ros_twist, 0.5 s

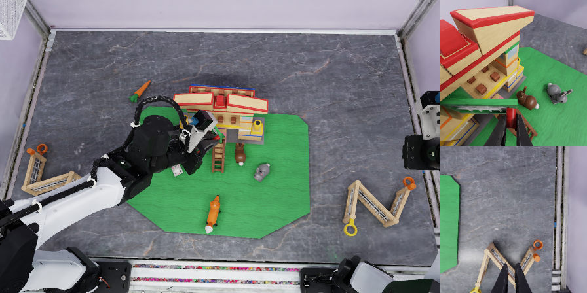R 268 -410 197, 41 0 -91, 1 -100 0, 9. L 311 14 129, 49 -72 -50, -82 -58 3, 11. Camera -1 -28 863, 38 3 -93, 3 -100 -2

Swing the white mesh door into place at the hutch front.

right_twist: {linear: {x: 0.000, y: 0.000, z: 0.000}, angular: {x: 0.00, y: 0.00, z: 0.00}}
right_gripper: {position: 0.009}
left_twist: {linear: {x: -0.003, y: 0.026, z: -0.002}, angular: {x: -0.01, y: -0.01, z: -0.29}}
left_gripper: {position: 0.009}
